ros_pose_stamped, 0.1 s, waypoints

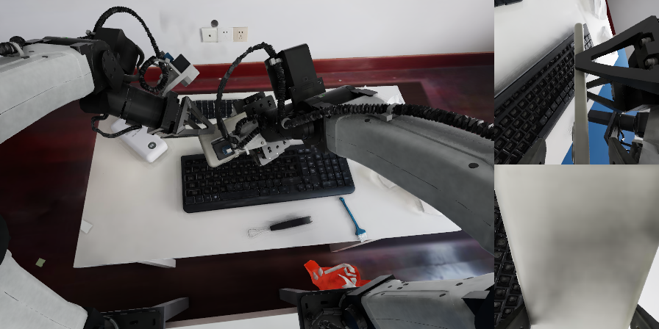R 353 -47 144, 38 47 -80, 75 34 56, 79. L 344 36 176, -8 -83 -56, -40 -49 78, 51. Camera 72 -9 599, 41 -8 -91, -9 -100 4
right_pose: {position: {x: 0.3528, y: -0.0469, z: 0.1435}, orientation: {x: 0.478, y: 0.818, z: 0.316, w: 0.047}}
right_gripper: {position: 0.0793}
left_pose: {position: {x: 0.3443, y: 0.0357, z: 0.1759}, orientation: {x: 0.860, y: -0.199, z: 0.064, w: 0.466}}
left_gripper: {position: 0.0510}

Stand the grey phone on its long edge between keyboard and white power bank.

right_pose: {position: {x: 0.3565, y: -0.0451, z: 0.1502}, orientation: {x: 0.480, y: 0.814, z: 0.321, w: 0.053}}
right_gripper: {position: 0.0386}
left_pose: {position: {x: 0.3408, y: 0.0226, z: 0.1741}, orientation: {x: 0.850, y: -0.191, z: 0.053, w: 0.489}}
left_gripper: {position: 0.0448}
